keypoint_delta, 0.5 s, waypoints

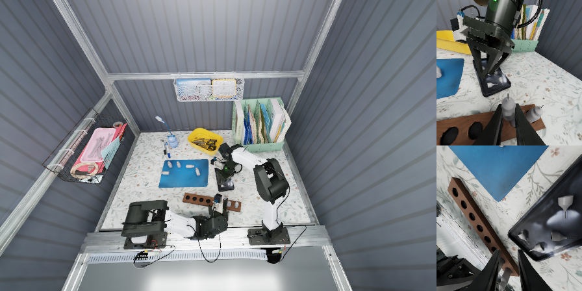R 9 818 401, -33 91 -24, 65 40 65, 27. L 24 804 291, 39 28 87, 92 -16 -36, 20. Camera 892, -1 77 63, 100 1 0

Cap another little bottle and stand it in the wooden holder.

R505499484530527543481489584 L494526495479515506486504500
